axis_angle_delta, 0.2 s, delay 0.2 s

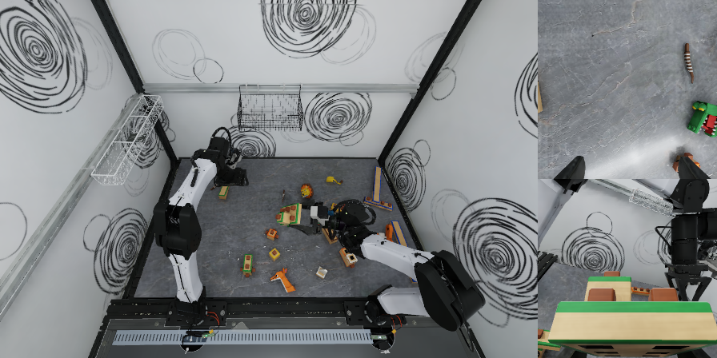R 243 -22 249, 13 99 3, 93 -13 33, 63. L 439 179 174, 30 -36 -89, -25 -93 29, 64. Camera -126 65 886, 64 -1 -77, 0 -100 1

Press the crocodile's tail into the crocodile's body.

right position: 0.0 0.0 0.0; gripper: 5.0
left position: 2.7 5.2 -3.5; rotation: 0.94 0.10 0.33 10.9; gripper: 6.5
